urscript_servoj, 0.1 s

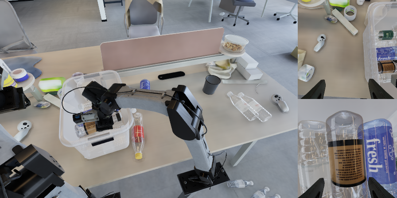R joints 50 116 100 -46 -6 -46, 311 166 140, 23 42 -88, 96 7 28, 72. L joints 35 92 116 -85 17 28, 305 387 339, 54 3 -84, 6 -100 1, 70. Camera -115 45 719, 65 -18 -74, -26 -97 0
servoj([0.8705, 2.0321, 1.7481, -0.7994, -0.0987, -0.8101]) # right
rq_move(56) # right
servoj([0.6181, 1.5982, 2.0181, -1.4889, 0.2978, 0.4801]) # left
rq_move(62) # left

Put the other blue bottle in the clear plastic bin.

servoj([0.8713, 2.0264, 1.7546, -0.8060, -0.0962, -0.8081]) # right
rq_move(61) # left
